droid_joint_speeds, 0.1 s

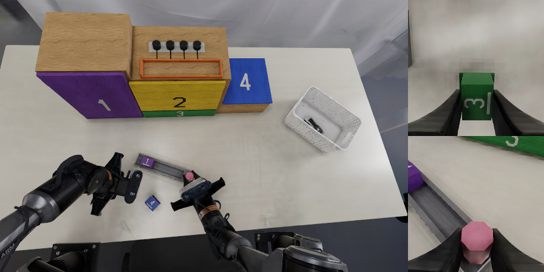R joints 77 111 -27 60 -48 -12, 221 -25 40, 75 32 -57, 40 -92 1, 24. L joints -26 90 -39 -2 44 83, 207 193 49, -1 0 -100, -96 29 1, 25. Camera 150 -6 707, 29 -10 -95, -5 -99 9

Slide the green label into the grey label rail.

[0.00, 0.00, 0.00, 0.00, 0.00, 0.00, 1.00, -0.02, 0.00, -0.01, 0.00, 0.01, -0.02, 1.00]
